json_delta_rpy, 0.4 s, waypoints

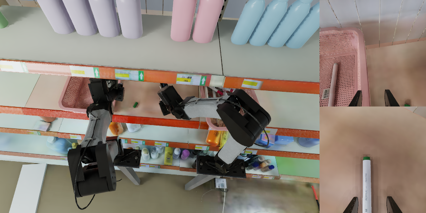R 281 25 44, 59 21 -78, 45 -88 10, 39. L 302 261 142, 86 -8 -50, -13 -99 -6, 31. Camera -180 34 844, 48 3 -88, 9 -100 1

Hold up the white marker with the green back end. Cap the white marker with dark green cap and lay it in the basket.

{"right": {"position": {"x": 2.3, "y": 11.3, "z": 0.9}, "rotation": {"roll": 0.6, "pitch": 0.0, "yaw": 1.4}}, "left": {"position": {"x": -19.8, "y": -41.7, "z": -32.8}, "rotation": {"roll": 2.1, "pitch": 9.7, "yaw": -1.8}, "grip": 0.35}}
